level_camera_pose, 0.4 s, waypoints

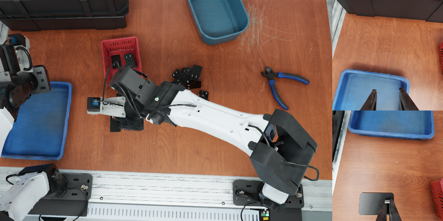R -124 751 187, -59 81 0, -2 -1 100, 5. L -336 724 298, -8 82 57, 99 0 13, 30. Camera 855, 2 96 26, 100 -2 0
R469688297441581500498499600005 L416681324492582557599500513030

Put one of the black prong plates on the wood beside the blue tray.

R448695289441581503502498600000 L416681324492582556599500513030
